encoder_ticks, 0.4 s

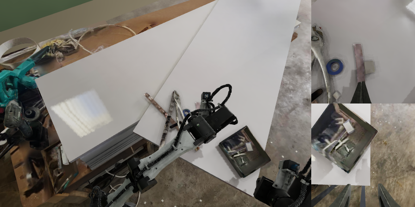R joints -6 79 99 -78 -2 -2, 307 -258 325, 53 -2 -85, -5 -100 -1, 42. L joints -33 129 148 -74 -30 -44, 486 12 296, 70 14 -70, 31 -94 12, 0. Camera 97 52 970, 46 21 -86, 42 -91 0
1981,2948,3177,1160,2025,2020,42,1669,3518,3733,1212,1709,1544,0

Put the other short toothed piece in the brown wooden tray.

1981,2948,3177,1160,2025,2020,43,1626,3459,3585,1259,1649,1496,36
